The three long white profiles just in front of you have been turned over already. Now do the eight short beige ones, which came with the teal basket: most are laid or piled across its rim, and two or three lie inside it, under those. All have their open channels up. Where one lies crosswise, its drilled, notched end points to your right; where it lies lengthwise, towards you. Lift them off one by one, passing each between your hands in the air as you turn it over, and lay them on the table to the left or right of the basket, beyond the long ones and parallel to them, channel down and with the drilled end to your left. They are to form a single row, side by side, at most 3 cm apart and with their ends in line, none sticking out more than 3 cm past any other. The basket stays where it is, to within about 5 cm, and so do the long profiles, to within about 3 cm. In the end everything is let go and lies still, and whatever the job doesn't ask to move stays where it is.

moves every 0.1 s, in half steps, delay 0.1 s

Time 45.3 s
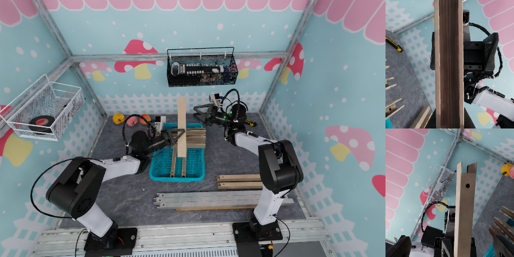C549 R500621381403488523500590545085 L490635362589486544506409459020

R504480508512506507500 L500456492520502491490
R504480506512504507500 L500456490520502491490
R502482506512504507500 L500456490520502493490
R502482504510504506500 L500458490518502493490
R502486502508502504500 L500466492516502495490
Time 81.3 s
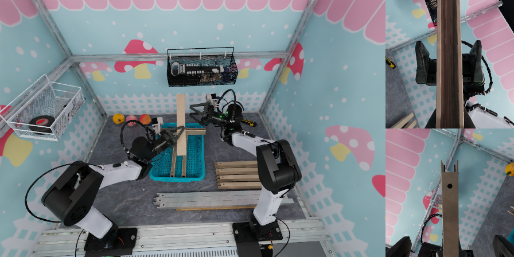C549 R492621380404487524498592540084 L490629361579476556502409458020

R442488507
R469488511502506500500
R487490513502506500500
R501490512
R504490510
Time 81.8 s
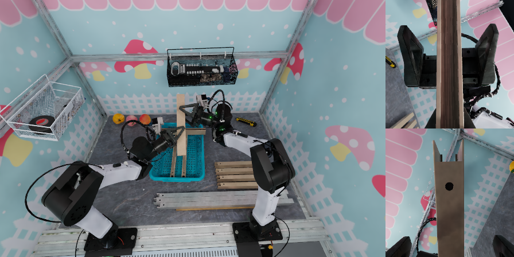C549 R484621380404488525498592540084 L490629361579477557503409459020

R504488508504502500460
R504488508504502500460
R502490504504502500460
R502494502502500500460
R500498500500500500464
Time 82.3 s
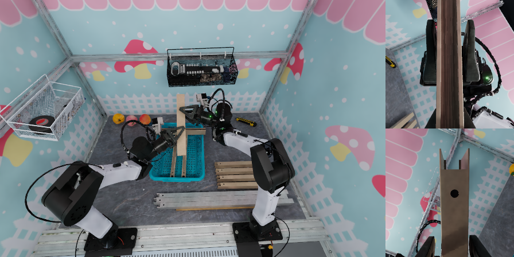C549 R484620381404487525499591541019 L490629361579477556502409459020

R500498500500500500482
R500498500500500500482
R500498500500500500482
L502500500500500500526
L502500500500500500526
L500500500500500500521
R502494498 L500500502
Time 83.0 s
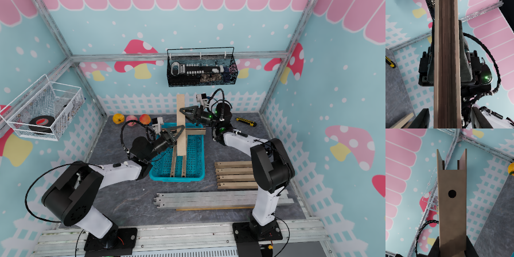C549 R484620381404488526499592540019 L490629361579476556502409459044

R502494498
R500494498
R512496495 L488504493
R524496491 L477508485
R543502486506496496490 L467516482506502508500
R557506479508492492490 L459520482511504517500
R562508469517484483490 L460514494521508529500
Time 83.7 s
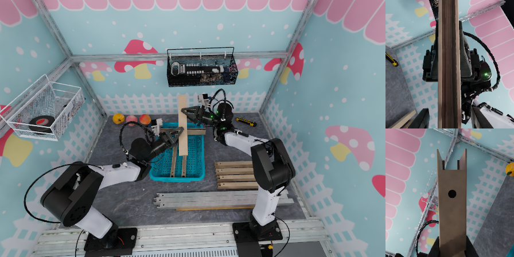C549 R489623382404490526501592540019 L487632360580478556505409458044

R558502461523478475490 L470514501524512539500
R552504452528472467490 L480522505526514547500
R550508452530468463490 L486522509526516551500
R548512452530468463490 L486524509526518553500
R550520450528466463490 L484528507524520553500
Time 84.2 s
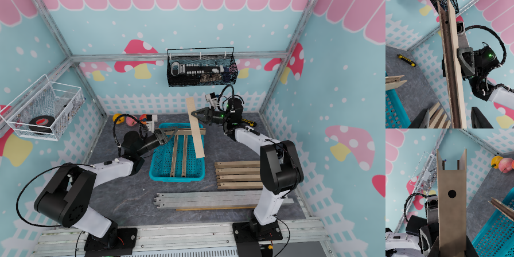C549 R500625381401505516513583554019 L481634364586491549524421443044

R553532446524466463490 L482532507519520555500
R553542442522464463490 L482536505517522555500
R555562442518464463490 L480538505515522555500
R559586441510464458490 L478542505515522555500
R563596437508464458490 L478550505511524557500
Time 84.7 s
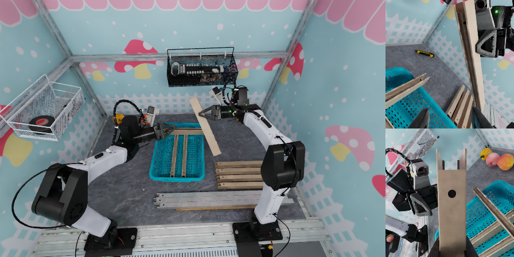C549 R508627379403525506521565573019 L477634370590511541540443428044

R567590433510464456490 L478560505507524556500
R569580429512464457490 L476570505503524556500
R563572429510464460490 L472574499501524556500
R559568433510466462490 L470570497501526556500
R555568440510468464490 L468566497503526556500
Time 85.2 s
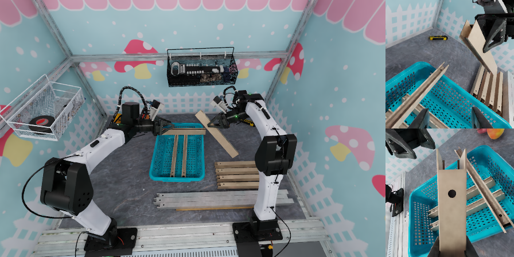C549 R519641375414551496523545586019 L474638375587536533545467417044

R557570447510470464490 L468564497503524556500
R556572453510472466490 L464564494501524556500
R558580451508474464490 L464562494499524556500
R558580451508476464490 L462560496499526556500
R558574455512476465490 L462558494499526556500
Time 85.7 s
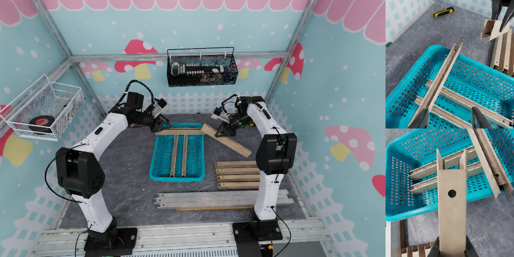C549 R530657370430571491517529594019 L470642381576559527539491408044

R558562459520474467490 L462558490499528556500
R558556461524474467490 L463556486499528554500
R556556463524476467490 L465554486498530552500
R541538470515482477490 L471548481492522540500
R537536474513484481490 L477544479492520536500
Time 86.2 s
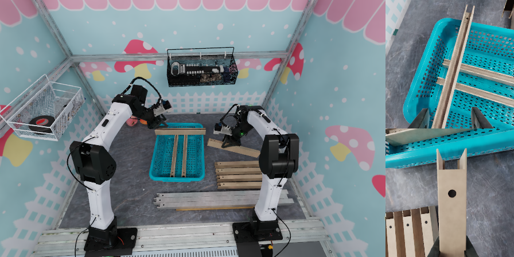C549 R540672366449586493507513599019 L465646386560577524524511404044

R533532476511486482490 L479542475491518532500
R532534467509488482490 L483534481493518530500
R528526467507490486490 L485532483491516526500
R517510473504492492490 L487532477487510519500
R513504473502494494490 L487532475487508515500
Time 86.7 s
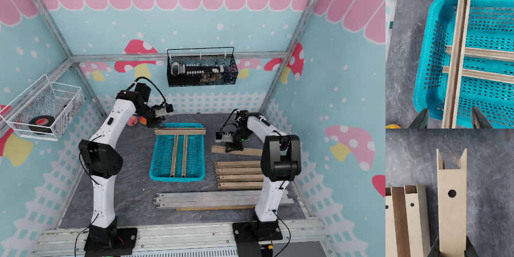C549 R545680366460592497500503600019 L463649387550584522513518402044

R513504473500496494490 L487530475487508513500
R512508467498496496490 L491526480487508513500
R512508465496496496490 L493524482489508512500
R510506464496496496490 L493526482487506511500
R512504467496496496490 L493528478487506511500
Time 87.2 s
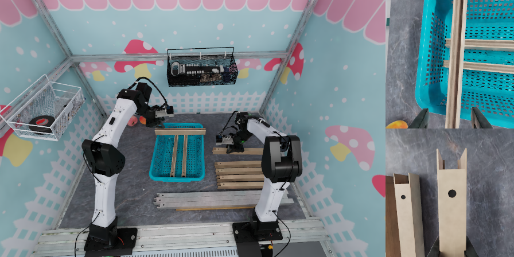C549 R547683366464593500497499600019 L461650387545587521507520402044

R510504466496496496490 L493526482487506511500
R506498466 L495524480486504509500
R504494464494500502490 L497522480486502507500
R502492464492500502490 L497522476484500505500
R500490464492500504490 L497522474484500503500
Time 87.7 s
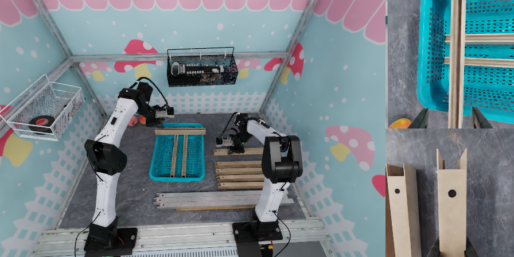C549 R548685366467594502495497600019 L461650388542588521504521402044

R500490464492500504490 L499522476486500503500
R500490464490500504490 L499520480488500501500
R499490468492500504490 L499518486490500502500
R499494476492502504490 L498510490492500500500
R497500482492500504490 L500502496
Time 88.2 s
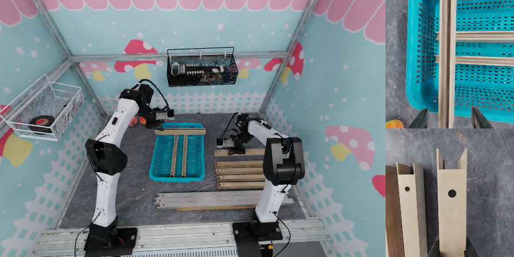C549 R549684364467594500495498600019 L460653385541590515503515401044

R495500488494500504490
R494500496 L502496504
R496502500 L502492504
L502492504
L504494502
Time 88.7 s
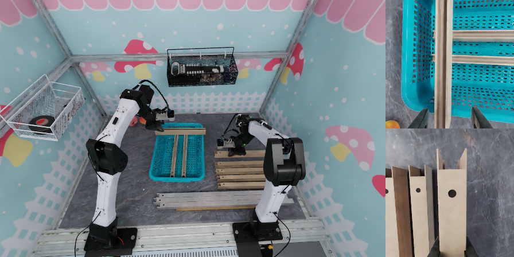C549 R548683362466594498495500600019 L460654385541590514503514401044

L504496500
hold
hold
hold
hold
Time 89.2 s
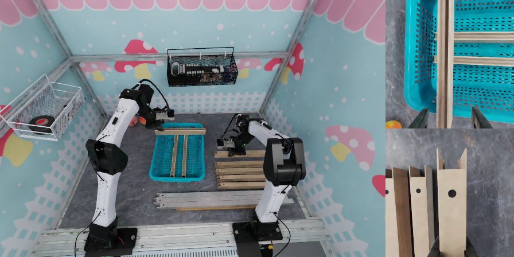C549 R548683362466594498495500600019 L461653385541590515503515401044

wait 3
R502520506502500496490 L518514511502502496506
R504538510504500494490 L537526522504504490506
R506556508504500494490 L555544529505506486500
R508570502500502492490 L567556533505506484500
R508558502500502492490 L555548529505504486500
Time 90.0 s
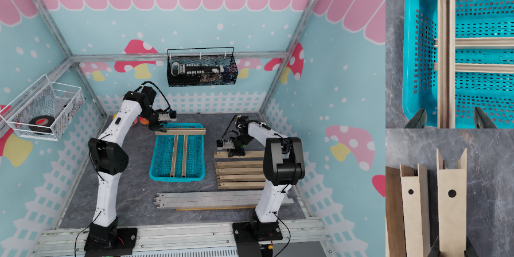C549 R548689362466594499495500600019 L466659387546588514501515401050

R506544502500502494490 L545546526504500490500
R506534502 L537542524504498494500
R506526498 L535544520
R506522496498502494490 L533550516500498498500
R506516496496502494490 L524536511
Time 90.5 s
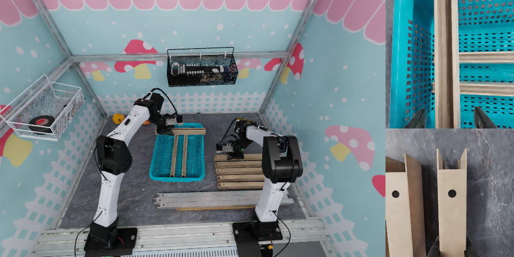C549 R548694362466594500495499600019 L474669389549586513499515401050

R506514498496502494490 L514520511
R506512496496502496490 L504506508
R506510498 L502500506
R504508498 L500500506
R504506498 L500500504
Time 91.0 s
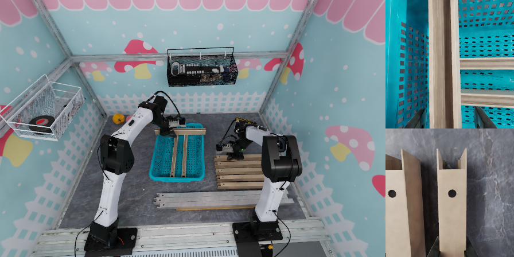C549 R549695362467594499496500600019 L476671390549586513499515401050

R502504498500500498514 L500500504500498500463
R502504498500500498513 L500500502500498500463
R502504498500500498511 L500500502500500500480
R500504496 L500500502500500500493
R498502496 L500500502500500500493
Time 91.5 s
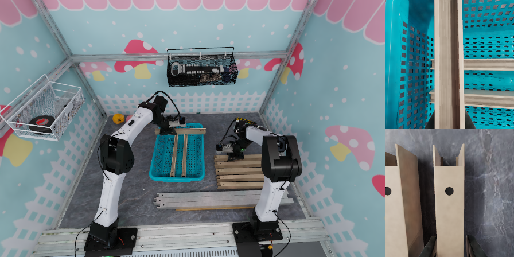C549 R550695363469595499496499600031 L476671390549586513500515401020

R496500498 L500500502502500500493
R498500498 L500500502502500500481
hold
hold
hold
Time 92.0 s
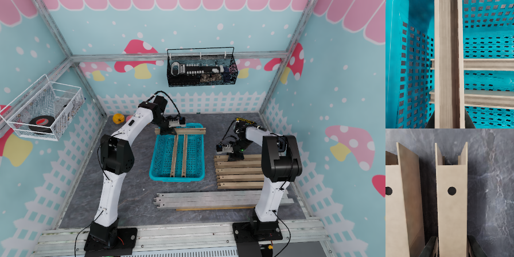C549 R550696362469595499496500600031 L476671390549586513500515401020

hold
R498480500 L498484494
R498462500 L499468486
R496430500 L499440476
R496400506 L498414466
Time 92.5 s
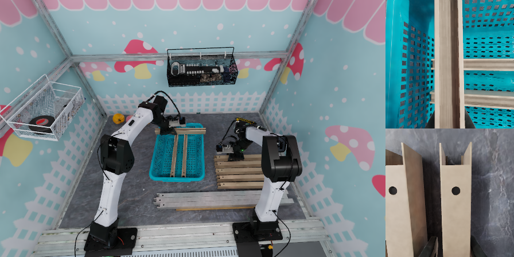C549 R550694361469595497496502600031 L476671390549586513501515401020

R486388509502508510500 L500398458496494492490
R478388507497514518500 L506388460499488484490
R464402502491524528500 L510394460495480472490
R458412502484530535500 L516404461492474460490
R450418504482532541540 L522418467488472451490
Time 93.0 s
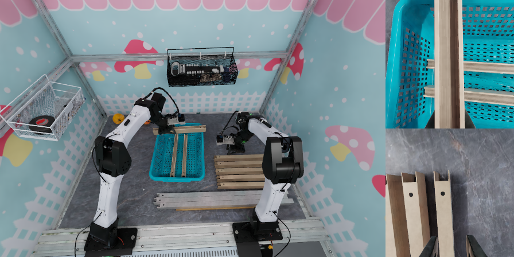C549 R546679365460592498503504600031 L476662383553584511509508401020

R448418508482534545540 L527422477488470447490
R447420510480534547535 L527418487491470444490
R447424512480534547515 L523412489493470442490
R447424516478534549508 L524404491495470442490
R447424518478532551500 L526398491497472440490
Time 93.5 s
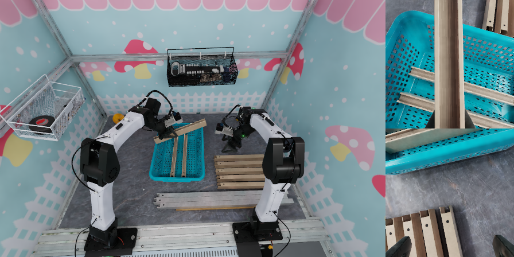C549 R536667367439579499519516597084 L478660376570570513530488405020

R447422520478530551500 L526396493499474438490
R447420522480530551500 L524398493499476438490
R447416524480528553500 L522398493497476438490
R447414528481528553500 L522396495499478438490
R447410530483526553500 L522392493499478438490
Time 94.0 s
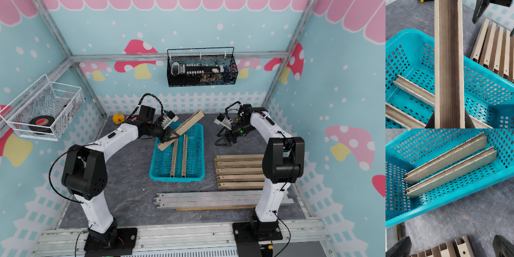C549 R528657369420560501529537588084 L482656372584549521541467415020

R447406530483526555500 L522390493499480438490
R445404523483522555500 L522386493501482438490
R443394521485520555500 L522384491501482436490
R443384523489518556500 L521384489501484438490
R445380525489518556500 L523382483501486438490
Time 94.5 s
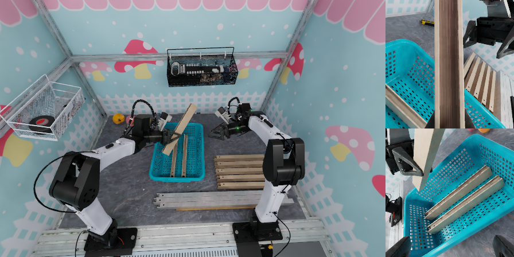C549 R519649373407536508530561574084 L484652369591526531541442429020

R447378528491516556500 L521376483501486438490
R448374532491516554500 L517376483501484438490
R450366534491516554500 L513378485501482438490
R453362530493516554500 L509380486501480440490
R465372518500512544500 L502390492506484452490
